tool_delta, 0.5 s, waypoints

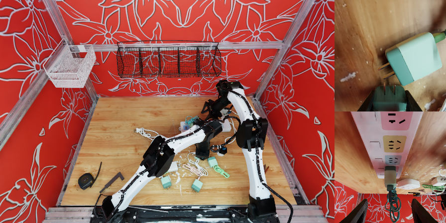R 204 759 608, -56 83 -4, 8 0 -100, 66. L 181 855 420, 13 99 -3, -20 0 -98, 42. Camera 880, -1 76 65, 100 1 0

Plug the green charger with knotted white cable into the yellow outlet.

R498504498500500496501 L498503456497502483458
